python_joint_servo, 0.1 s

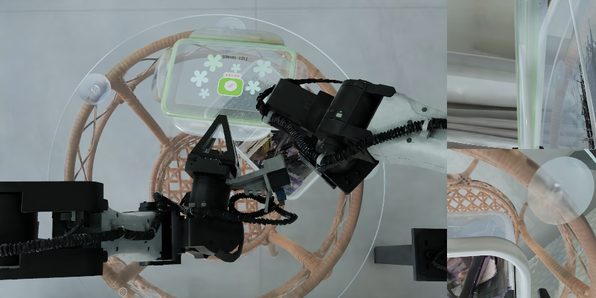R joints 62 99 64 -60 0 106, 129 -158 57, -4 -8 -100, -69 -72 9, 16. L joints -87 129 52 61 -78 64, 187 5 77, 99 -15 -6, -8 -16 -98, 10. Camera -8 -6 854, 20 1 -98, 2 -100 -1
right.servo_j([1.078, 1.731, 1.117, -1.048, -0.004, 1.844])
right.gripper.move(0.016)
left.servo_j([-1.516, 2.258, 0.910, 1.070, -1.359, 1.124])
left.gripper.move(0.010)

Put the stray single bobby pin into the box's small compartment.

right.servo_j([1.098, 1.681, 1.146, -1.079, -0.020, 1.864])
right.gripper.move(0.008)
left.servo_j([-1.514, 2.293, 0.895, 0.971, -1.315, 1.123])
left.gripper.move(0.000)
